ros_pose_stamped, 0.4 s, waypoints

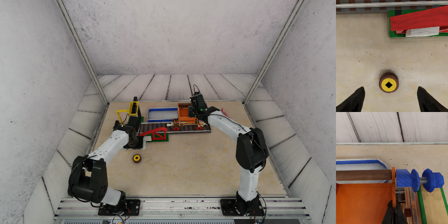R 507 -106 177, 75 2 -66, 3 -100 0, 4. L 293 246 96, 23 0 -97, 1 -100 0, 76. Camera -125 54 880, 66 1 -75, 0 -100 -1
right_pose: {position: {x: 0.5068, y: -0.1064, z: 0.1771}, orientation: {x: -0.911, y: -0.015, z: -0.412, w: 0.006}}
right_gripper: {position: 0.0037}
left_pose: {position: {x: 0.2927, y: 0.2464, z: 0.0964}, orientation: {x: -0.993, y: -0.007, z: -0.118, w: 0.000}}
left_gripper: {position: 0.0762}

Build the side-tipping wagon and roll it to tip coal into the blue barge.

right_pose: {position: {x: 0.5038, y: -0.1071, z: 0.1770}, orientation: {x: -0.909, y: -0.011, z: -0.417, w: 0.004}}
right_gripper: {position: 0.0000}
left_pose: {position: {x: 0.2599, y: 0.2507, z: 0.0645}, orientation: {x: -1.000, y: -0.007, z: -0.012, w: 0.000}}
left_gripper: {position: 0.0768}
